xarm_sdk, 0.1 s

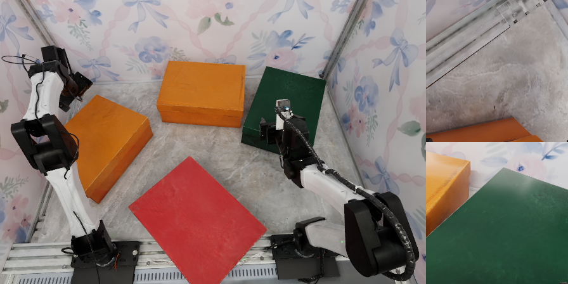R 376 -259 176, 95 -1 -32, 3 -99 12, 94. L 537 469 149, 42 23 -88, 77 -59 21, 93. Camera -130 -29 858, 53 -1 -85, -4 -100 -1
right.set_servo_cartesian([375.7, -259.2, 176.3, 160.3, -70.0, 20.4])
right.set_gripper_position(850)
left.set_servo_cartesian([536.5, 469.0, 149.1, 166.3, -25.5, 58.5])
left.set_gripper_position(842)

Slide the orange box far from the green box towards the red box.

right.set_servo_cartesian([375.7, -259.2, 176.3, 160.4, -70.0, 20.4])
left.set_servo_cartesian([530.8, 478.9, 154.2, 168.0, -26.5, 58.9])
left.set_gripper_position(850)
